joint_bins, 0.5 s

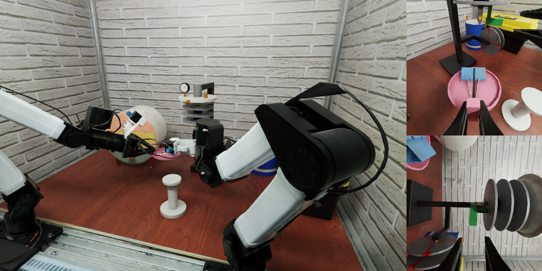R joints 43 60 17 44 25 -93, 297 -130 230, 95 31 1, -2 4 100, 28. L joints -31 70 30 20 21 7, 287 59 173, 56 -76 -33, -80 -60 3, 14. Camera -350 -300 462, 92 24 -32, 25 -97 0

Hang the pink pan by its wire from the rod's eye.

128 128 128 128 128 128 79 112 161 159 131 116 124 0
